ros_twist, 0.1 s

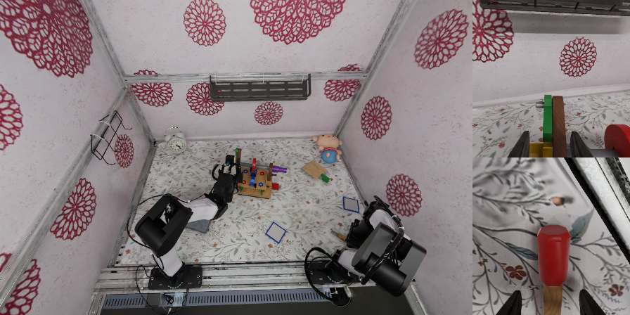R 114 -420 24, -2 -3 -100, -78 63 0, 46. L 410 66 220, 98 -22 -2, -22 -98 1, 34. Camera -133 65 891, 64 -1 -77, -3 -100 -1

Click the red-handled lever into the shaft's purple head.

right_twist: {linear: {x: -0.007, y: -0.003, z: -0.032}, angular: {x: 0.00, y: 0.00, z: 0.00}}
right_gripper: {position: 0.046}
left_twist: {linear: {x: 0.000, y: 0.000, z: 0.000}, angular: {x: 0.00, y: 0.00, z: 0.00}}
left_gripper: {position: 0.034}
